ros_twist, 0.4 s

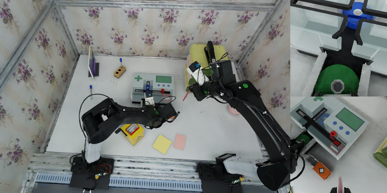R 301 -139 268, 54 43 -73, 64 -77 2, 6. L 306 52 63, 75 23 -62, 28 -96 -1, 30. Camera -157 49 885, 54 2 -84, 5 -100 1

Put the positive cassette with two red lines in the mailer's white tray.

right_twist: {linear: {x: 0.000, y: 0.000, z: 0.000}, angular: {x: 0.00, y: 0.00, z: 0.00}}
right_gripper: {position: 0.000}
left_twist: {linear: {x: -0.018, y: -0.068, z: 0.078}, angular: {x: 0.00, y: 0.00, z: -0.30}}
left_gripper: {position: 0.000}
